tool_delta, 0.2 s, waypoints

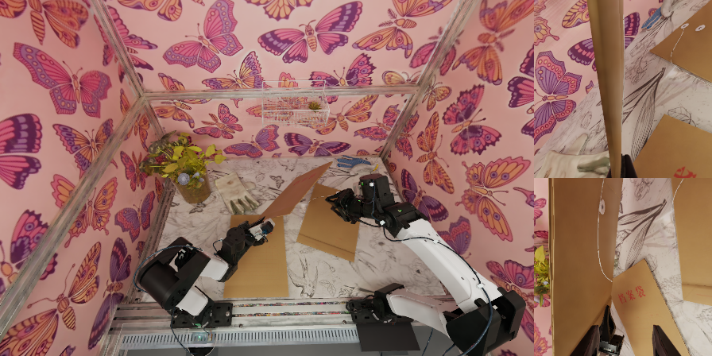R 217 652 421, -51 66 55, 54 75 -39, 40. L -28 768 425, 53 19 82, 60 59 -53, 3. Camera 891, -1 77 64, 100 2 0

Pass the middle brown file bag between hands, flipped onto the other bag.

R488472494510504515501 L507480489501509537497
